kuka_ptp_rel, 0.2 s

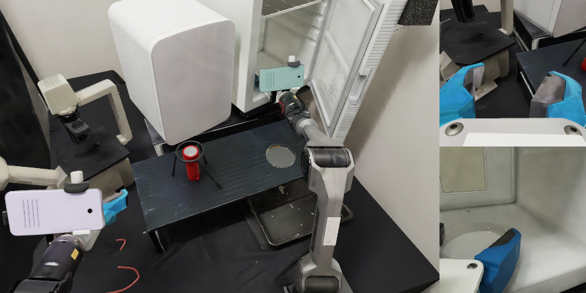R joints -20 119 -90 -28 -24 161, 665 -488 253, 97 -24 -6, -24 -97 3, 90. L joints -24 56 -61 11 39 125, 342 145 269, 86 -31 -40, -34 -94 0, 70. Camera -121 37 839, 63 -27 -73, -39 -92 0

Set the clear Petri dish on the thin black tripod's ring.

R: PTP_REL {A1 -1.11, A2 -5.22, A3 6.59, A4 -0.63, A5 -1.28, A6 0.14}
R: GRIP(85.3)
L: GRIP(69.9)
